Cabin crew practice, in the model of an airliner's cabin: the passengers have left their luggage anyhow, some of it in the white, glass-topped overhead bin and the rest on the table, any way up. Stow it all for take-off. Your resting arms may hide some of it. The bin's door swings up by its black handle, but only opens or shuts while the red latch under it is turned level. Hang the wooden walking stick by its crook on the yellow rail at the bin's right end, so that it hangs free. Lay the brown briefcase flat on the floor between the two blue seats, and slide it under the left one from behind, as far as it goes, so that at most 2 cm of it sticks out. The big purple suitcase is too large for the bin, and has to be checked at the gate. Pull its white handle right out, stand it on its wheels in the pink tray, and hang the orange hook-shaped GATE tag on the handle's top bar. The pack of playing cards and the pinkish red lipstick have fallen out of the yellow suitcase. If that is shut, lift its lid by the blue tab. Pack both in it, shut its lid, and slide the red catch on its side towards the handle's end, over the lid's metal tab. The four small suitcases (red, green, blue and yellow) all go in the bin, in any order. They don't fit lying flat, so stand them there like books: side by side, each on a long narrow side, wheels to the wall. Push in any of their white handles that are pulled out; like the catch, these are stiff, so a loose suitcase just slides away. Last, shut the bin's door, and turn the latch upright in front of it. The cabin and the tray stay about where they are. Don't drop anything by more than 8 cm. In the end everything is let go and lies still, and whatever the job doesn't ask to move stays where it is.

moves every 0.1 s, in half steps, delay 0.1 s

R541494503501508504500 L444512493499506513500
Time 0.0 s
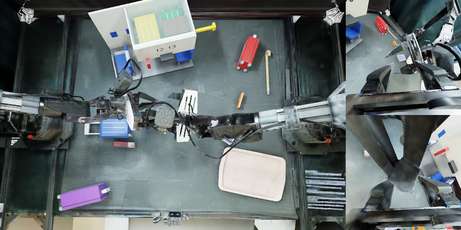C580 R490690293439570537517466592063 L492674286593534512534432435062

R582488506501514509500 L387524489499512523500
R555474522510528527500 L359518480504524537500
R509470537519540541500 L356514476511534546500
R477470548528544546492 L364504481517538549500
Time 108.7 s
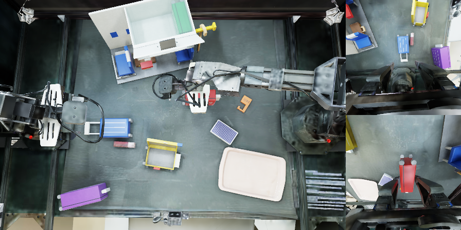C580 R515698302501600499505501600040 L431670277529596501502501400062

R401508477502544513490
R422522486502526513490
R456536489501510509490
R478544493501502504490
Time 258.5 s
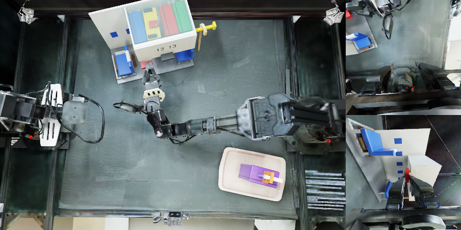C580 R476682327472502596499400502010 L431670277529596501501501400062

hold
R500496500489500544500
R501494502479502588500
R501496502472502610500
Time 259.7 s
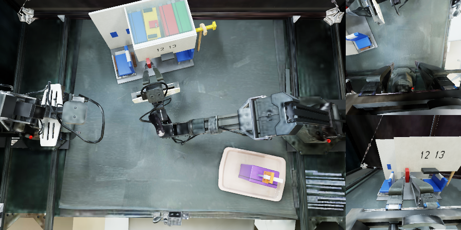C580 R478684328475495597597499525010 L431670277529596501501501400062

R503492500
R504494502
R503492500
R504494502
R501494502
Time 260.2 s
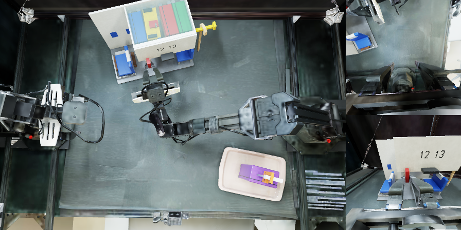C580 R478684328475496597597500525010 L431670277529596501501501400062

R501494502
R501496502
R502496503
R502496503500502500515
R503494500500500500515
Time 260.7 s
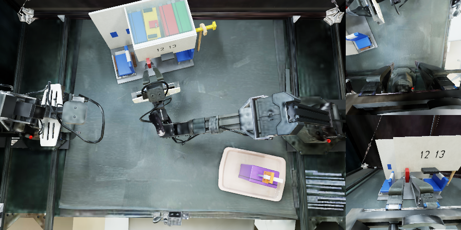C580 R478684328475497597597500525012 L431670277529596501501501400062

R500496500500500500510
hold
hold
R497504500
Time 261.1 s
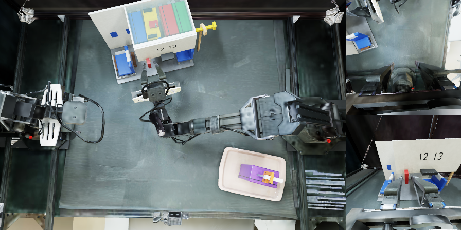C580 R479683328476497597597500525023 L431670277529596501501501400062

hold
R508500463501500502500
R517498427
R521494402
R521490395
R522488416
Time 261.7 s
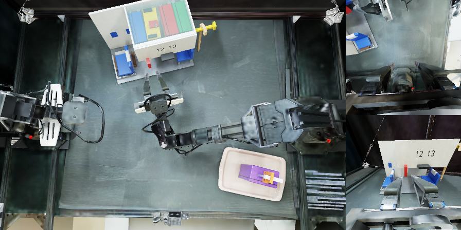C580 R481683317476496597597499524023 L431670277529596501501501400062

R519488433
R514490458
R510492473
R505494487
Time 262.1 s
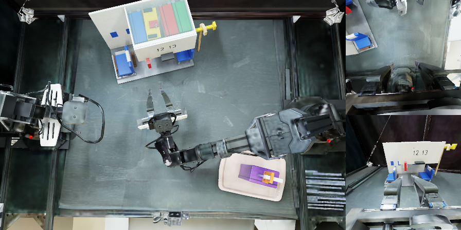C580 R484681306476496597597500525023 L431670277529596501501501400062

R503498493
R501500494
R501498494
R502498496
R502498496
R502500496
R499498496
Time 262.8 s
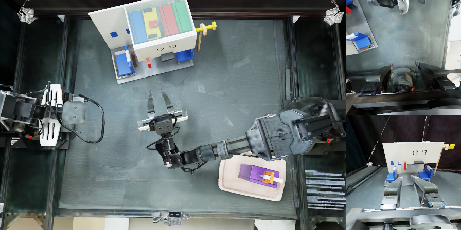C580 R484681305476496597597500524023 L431670277529596501501501400062

hold
hold
hold
hold
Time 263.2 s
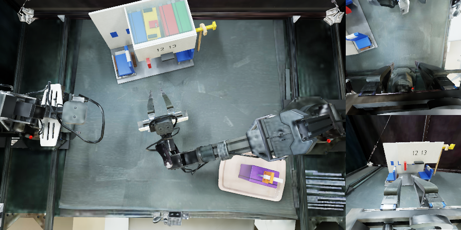C580 R484681305476496597597500524023 L431670277529596501501501400062

hold
hold
hold
hold
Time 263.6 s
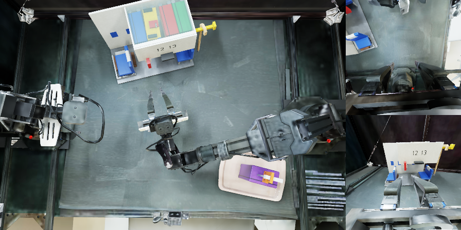C580 R484681305476496597597500524023 L431670277529596501501501400062

hold
hold
hold
hold
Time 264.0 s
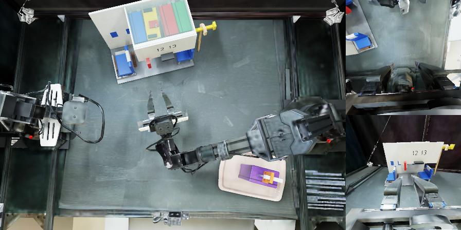C580 R484681305476496597597500524023 L431670277529596501501501400062

done
